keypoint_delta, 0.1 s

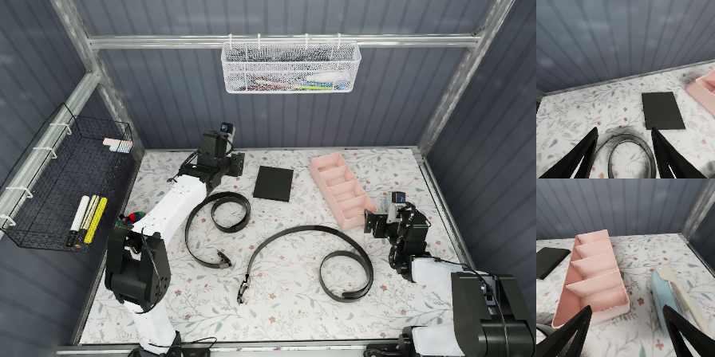R 345 801 500, -4 42 91, 100 4 3, 94. L -129 679 628, 12 58 81, 98 6 -19, 69. Camera 898, -1 78 62, 100 1 0

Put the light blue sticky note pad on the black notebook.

R500500500 L455451466492497505500504496
